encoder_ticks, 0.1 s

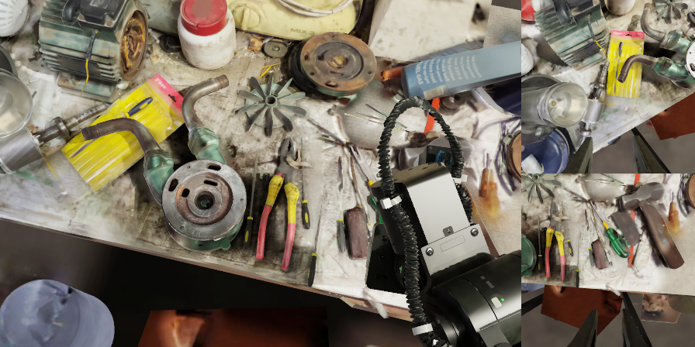R joints 36 76 69 -61 13 30, 261 -167 201, 44 3 -90, 7 -100 0, 23. L joints 22 82 81 -70 23 45, 308 362 238, 44 -24 -86, -47 -88 1, 37. Camera 72 -44 806, 37 9 -93, 23 -97 0
2460,2907,2838,1350,2201,2384,23,2296,2977,2973,1256,2309,2565,37

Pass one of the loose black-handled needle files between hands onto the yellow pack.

2528,2948,2802,1422,2257,2471,22,2307,3015,2961,1276,2371,2667,36
